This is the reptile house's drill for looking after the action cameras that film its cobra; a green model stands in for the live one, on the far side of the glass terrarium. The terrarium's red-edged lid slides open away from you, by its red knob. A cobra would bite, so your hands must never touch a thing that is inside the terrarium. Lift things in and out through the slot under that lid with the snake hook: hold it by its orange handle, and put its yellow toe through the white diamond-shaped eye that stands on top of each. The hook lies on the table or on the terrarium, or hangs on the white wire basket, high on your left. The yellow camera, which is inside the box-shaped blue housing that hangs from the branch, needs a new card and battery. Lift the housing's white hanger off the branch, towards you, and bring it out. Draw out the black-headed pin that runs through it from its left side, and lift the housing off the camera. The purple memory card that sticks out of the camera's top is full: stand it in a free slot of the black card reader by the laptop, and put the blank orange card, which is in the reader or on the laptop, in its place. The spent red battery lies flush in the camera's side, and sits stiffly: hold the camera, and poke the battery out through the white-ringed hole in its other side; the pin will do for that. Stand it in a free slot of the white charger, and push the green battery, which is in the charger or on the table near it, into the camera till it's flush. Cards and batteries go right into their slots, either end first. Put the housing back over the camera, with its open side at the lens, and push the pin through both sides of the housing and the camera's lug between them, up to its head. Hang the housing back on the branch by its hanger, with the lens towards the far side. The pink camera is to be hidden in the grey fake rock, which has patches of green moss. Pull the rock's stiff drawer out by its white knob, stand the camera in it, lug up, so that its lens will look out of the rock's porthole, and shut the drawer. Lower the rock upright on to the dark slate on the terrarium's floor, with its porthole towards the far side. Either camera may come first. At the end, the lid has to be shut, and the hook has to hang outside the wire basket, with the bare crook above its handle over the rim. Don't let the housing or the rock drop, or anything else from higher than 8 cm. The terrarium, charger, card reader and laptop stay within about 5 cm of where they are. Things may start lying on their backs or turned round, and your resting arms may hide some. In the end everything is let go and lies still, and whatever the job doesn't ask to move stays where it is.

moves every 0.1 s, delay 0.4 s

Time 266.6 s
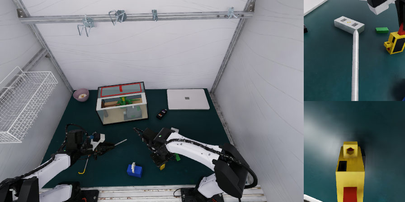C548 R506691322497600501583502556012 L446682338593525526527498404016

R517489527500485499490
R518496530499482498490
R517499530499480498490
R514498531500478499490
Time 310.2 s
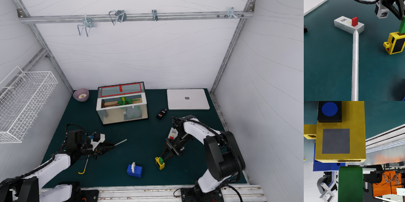C548 R509687323433562459553500415021 L446682338593525526527498404016

R501506500
R501510500
R501510500
R501510500
R501509501
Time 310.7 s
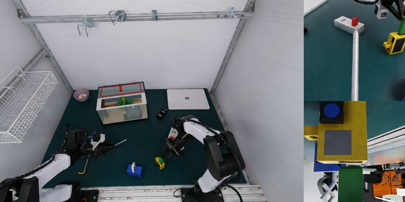C548 R509688323433562459553501415021 L446682338593525526527498404016

R501510500
R501510501
R501510501
R501510501
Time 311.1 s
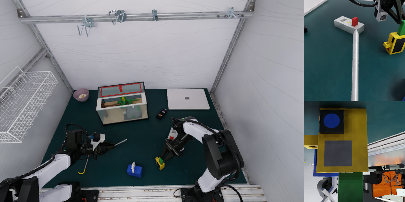C548 R509690323433562459553500415021 L446682338593525526527498404016

R501508501
R501506501
R501504501
R501503501
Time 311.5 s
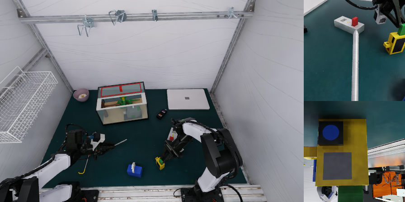C548 R509693323433562458553500415021 L446682338593525526527498404016

R501503500
R501502500
R501502500
hold
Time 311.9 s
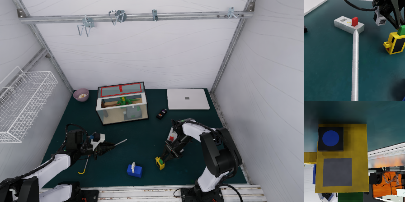C548 R509694323433562458553500415021 L446682338593525526527498404016

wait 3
R501501500501499500514
R501501501501499500510
R501501500501500500507
hold
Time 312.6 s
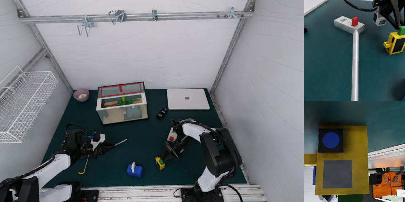C548 R509694323433562459553500415021 L446682338593525526527498404016

hold
hold
R499496500504500495500
R499495500507500490500
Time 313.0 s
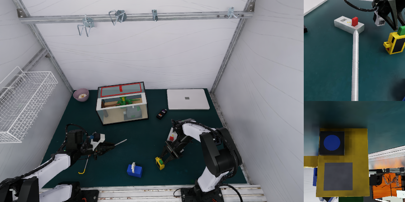C548 R509695323433562459553501415031 L446682338593525526527498404016

R499492500511500484500
R498491500513500481500
R499492502514501478500
R499492506515503477500
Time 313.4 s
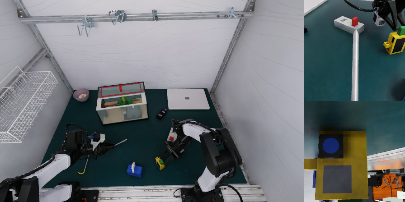C548 R509695323435564460553501415031 L446682338593525526527498404016

R500491508516504476500
R500490509517504476500
R501489509518505476500
R502489508518505476500
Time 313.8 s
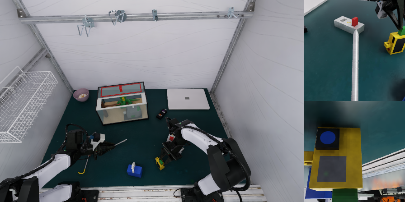C548 R509693321449579466556501417031 L446682338593525526527498404016

R504488507518506475500
R505487507518506475500
R506487508517506477500
R507490508515506478500
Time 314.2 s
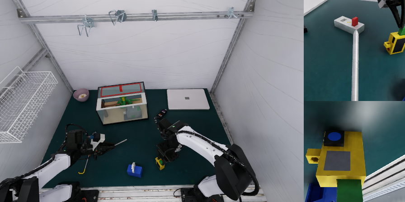C548 R507691321469593479557501418031 L446682338593525526527498404016

R508494507511506484500
R507495506507505490500
R506494506505504495492
R503494505504502497492
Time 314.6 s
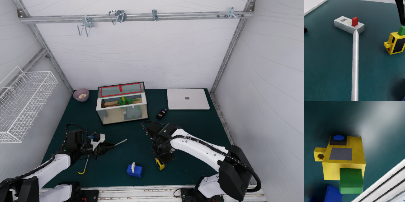C548 R506687321489599494557502418031 L446682338593525526527498404016

R501494504503501498484
R500494504503501499485
R499494504503501499488
R499494504503501499492
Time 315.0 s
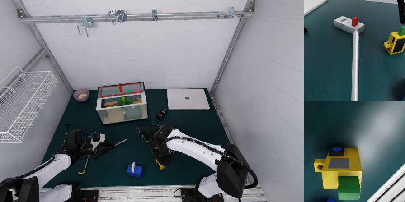C548 R508687322499600500555500416026 L446682338593525526527498404016

R499494504503501499494
R498494503
R498494503
R498494503
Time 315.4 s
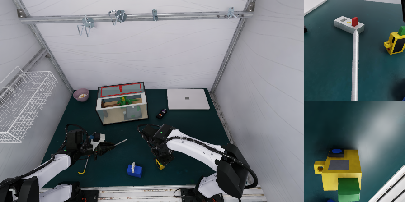C548 R508687322500600500554500416003 L446682338593525526527498404016

R498497503
R498500503
R499503503
R498505503
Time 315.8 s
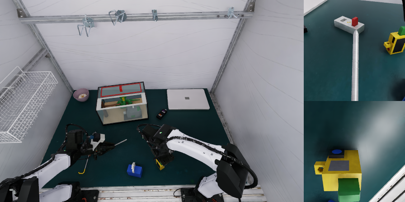C548 R508687322500600500554500416000 L446682338593525526527498404016

R498505502
R499505502
R500504501
R500503501
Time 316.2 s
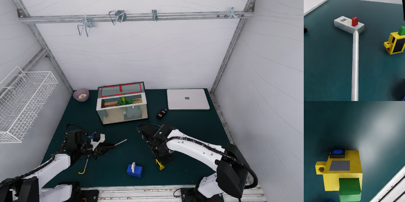C548 R508687322500600501554501416000 L446682338593525526527498404016

R500504501
R500503501
R501503501
R501503501
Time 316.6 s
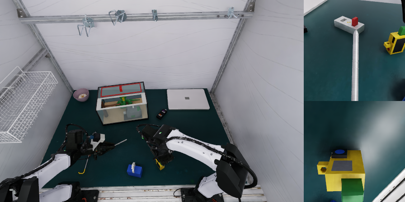C548 R508688322500600502554501416000 L446682338593525526527498404016

R501503501
R501503500
R501503500
R500503500
R500502501
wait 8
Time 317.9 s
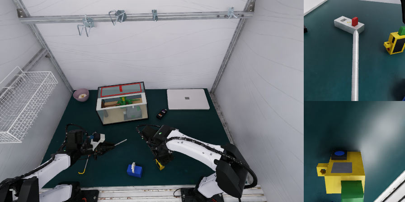C548 R508688322500600502554502416000 L446682338593525526527498404016

R500504499
R500508499
R500511499
R499511500
R498507501
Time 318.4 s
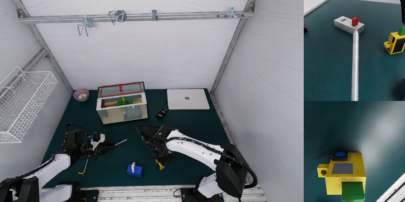C548 R508689323501600503554502416000 L446682338593525526527498404016

R498507501
R498507500
R498508499
R498508499
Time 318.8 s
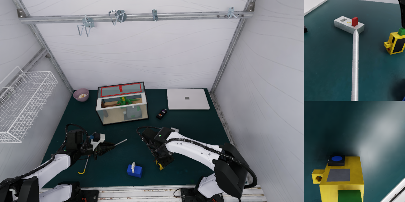C548 R509692322501600503554501416000 L446682338593525526527498404016

R498509500
R498508500
R498505500
R498502500
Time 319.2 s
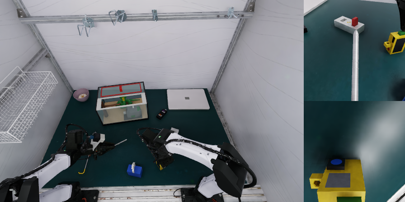C548 R509694322501600503554502416000 L446682338593525526527498404016

R498502500
R498502500
R498502500
R498502500
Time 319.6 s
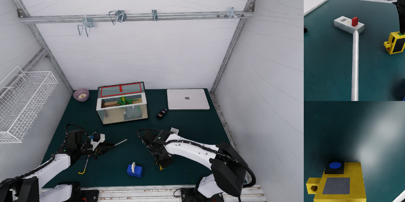C548 R509696322501600503554502416000 L446682338593525526527498404016

R498502500
R498502500
R499502500
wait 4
R500489499499499500540
R500477499499499500540
R501470498498494499540
R501465498497489498525
R502473498495482497518
R505482497493476496506
R506490496492473495500
R505491497492471496500
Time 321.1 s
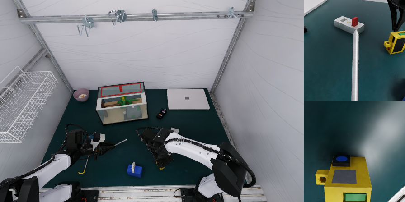C548 R507692323500600504555503416052 L446682338593525526527498404016

R503489499493471497500
R503488500493470498500
R503488500492470499500
R503489500492470499500
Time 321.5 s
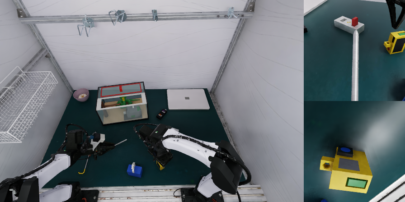C548 R506689323503600500571498430063 L446682338593525526527498404016

R503489501491471500500
R503489500491471500500
R503489500491471500500
R502489500491470501500
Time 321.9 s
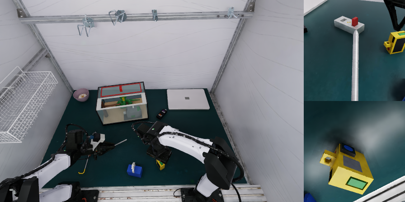C548 R505688324506600496586493449063 L446682338593525526527498404016

R502488500490470501500
R503488500490471502500
R503488500489471502500
R503488499489471502500
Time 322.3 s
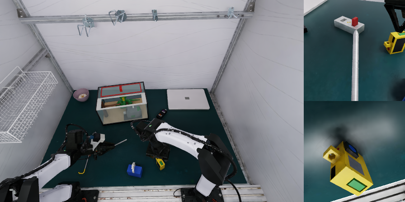C548 R504688325509599490597489477063 L446682338593525526527498404016

R503488499489471503500
R503489499488471503500
R503488499488472504500
R502488499488472504500
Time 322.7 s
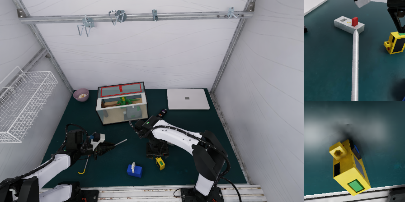C548 R503688326511598485599489505063 L446682338593525526527498404016

R503488498488474504500
R503488498488476504500
R504488498491483503500
R504489497493490502500
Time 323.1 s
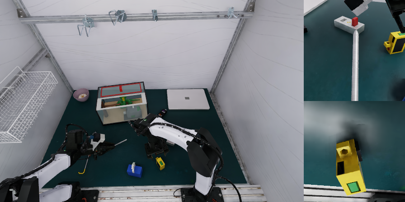C548 R503688327514597480594493532063 L446682338593525526527498404016

R503488496495495502500
R503489497496497501500
R502489497496499501500
R502489497497499501500
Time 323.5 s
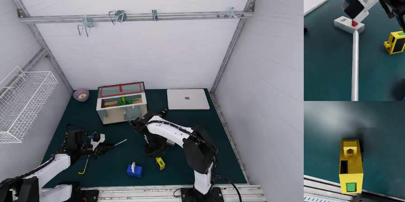C548 R502688327516596476586499551063 L446682338593525526527498404016

R502489498497500501500
R502489498497500501500
R502489498497500501500
R502489498497500501500
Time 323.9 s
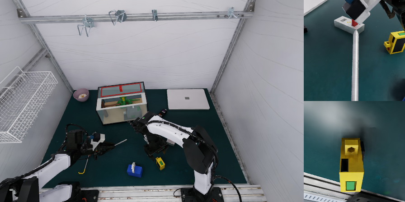C548 R502688327516595475584500554063 L446682338593525526527498404016

R502489498497500501500
R502491498
R502494497
R502496497
R501497498
R500497499
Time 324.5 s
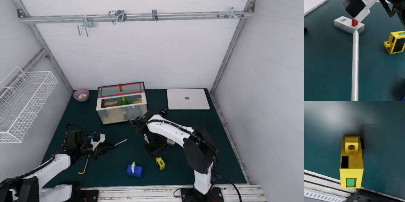C548 R502687327515595474584501553063 L446682338593525526527498404016

R500498500
R500498500
R500498500
R500498500
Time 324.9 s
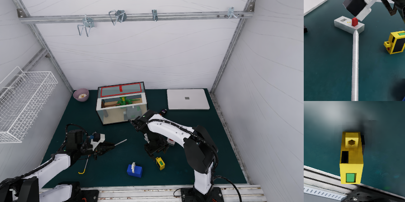C548 R503686326516595472584502554063 L446682338593525526527498404016

R500498500
R500498500
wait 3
R500509501
R500520502500501500500
R500529502
R500533501500502500500
R498528501
R498526501
R499524500
R501524498
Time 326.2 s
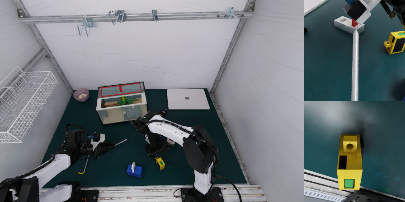C548 R504689326516595472585502553063 L446682338593525526527498404016

R500519499
R500518499
R500517498
R501519496
